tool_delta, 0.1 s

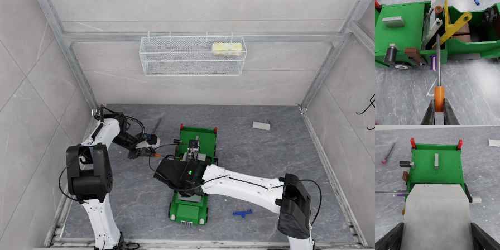R 18 714 388, 11 69 72, 99 -3 -13, 83. L -146 773 477, 71 70 -3, -13 8 -99, 12. Camera 899, 0 78 63, 100 0 0

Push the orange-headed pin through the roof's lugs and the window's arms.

R499499506501501503459 L500500500500500500488
